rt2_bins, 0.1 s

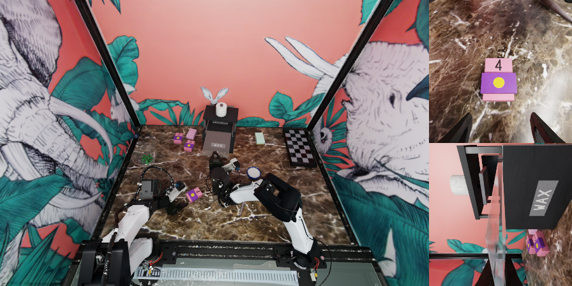R 410 56 150, 100 10 -1, -1 -1 -100, 8. L 217 204 51, 41 -63 -66, -82 -57 3, 69. Camera -115 53 863, 64 1 -77, 2 -100 1

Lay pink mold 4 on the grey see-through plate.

0 128 128 128 128 128 128 255 130 126 123 128 128 128 70
